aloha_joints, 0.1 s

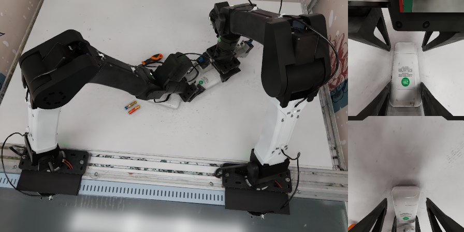R joints 19 116 82 -56 0 73, 351 -187 29, 0 0 -100, -81 -58 0, 74. L joints -54 120 63 17 0 -1, 302 -118 19, 44 -62 -65, -81 -59 1, 54. Camera -112 -70 700, 39 3 -92, 8 -100 0
[-0.949, 2.101, 1.097, 0.297, 0.006, -0.016, 0.58, 0.327, 2.020, 1.422, -0.976, 0.004, 1.277, 0.80]

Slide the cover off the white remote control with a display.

[-0.949, 2.106, 1.096, 0.278, 0.001, -0.009, 0.42, 0.327, 2.023, 1.419, -0.962, 0.020, 1.282, 0.80]
